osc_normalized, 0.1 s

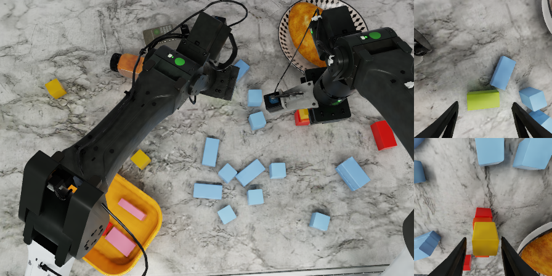R 379 -234 69, 2 0 -100, 100 9 2, 47. L 466 -34 51, 35 -28 -89, -38 -91 14, 76. Camera 152 -3 749, 25 -1 -97, -6 -100 0

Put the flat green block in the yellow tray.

[0.000, 0.000, 0.002, 0.000, 0.000, 0.000, -0.03, 0.000, 0.000, 0.000, 0.000, 0.000, 0.000, -0.67]
